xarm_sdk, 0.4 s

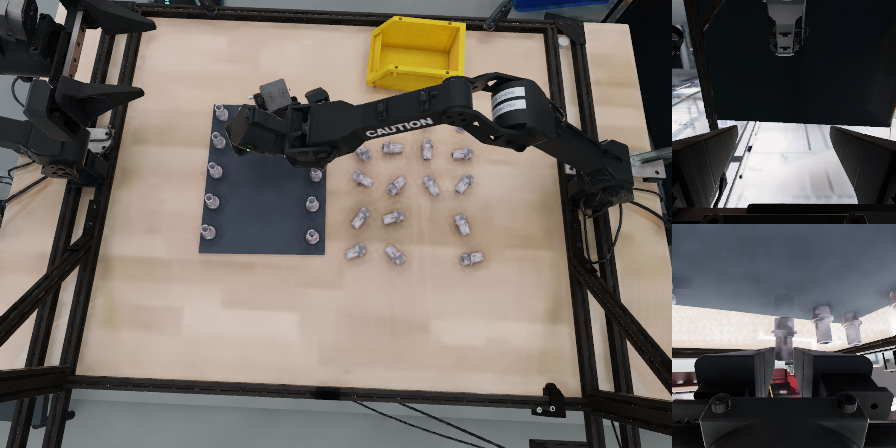R 126 134 54, 71 42 -57, -47 88 7, 15. L 0 223 362, 0 -100 -4, 100 0 1, 80. Camera -296 -3 768, 28 0 -96, 4 -100 1
right.set_servo_cartesian([126.4, 133.6, 53.5, 172.9, 55.3, -157.7])
right.set_gripper_position(156)
left.set_servo_cartesian([-0.3, 222.9, 361.6, 173.2, 87.4, 83.3])
left.set_gripper_position(850)

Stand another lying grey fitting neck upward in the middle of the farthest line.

right.set_servo_cartesian([125.7, 133.1, 36.7, 181.8, 59.7, -148.5])
right.set_gripper_position(369)
left.set_servo_cartesian([-0.3, 222.9, 361.5, 173.0, 87.4, 83.2])
